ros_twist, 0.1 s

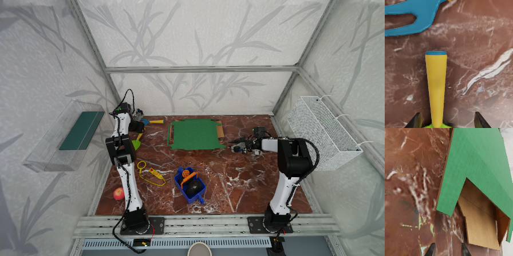R 431 -177 56, 34 82 -46, 65 15 74, 24. L 541 413 67, 33 -11 -94, -24 -97 3, 50. Camera -133 63 882, 65 0 -76, -1 -100 -1

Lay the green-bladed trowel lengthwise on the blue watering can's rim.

right_twist: {linear: {x: 0.000, y: 0.000, z: 0.000}, angular: {x: 0.00, y: 0.00, z: 0.00}}
right_gripper: {position: 0.024}
left_twist: {linear: {x: 0.016, y: 0.013, z: -0.016}, angular: {x: 0.01, y: -0.02, z: 0.08}}
left_gripper: {position: 0.052}
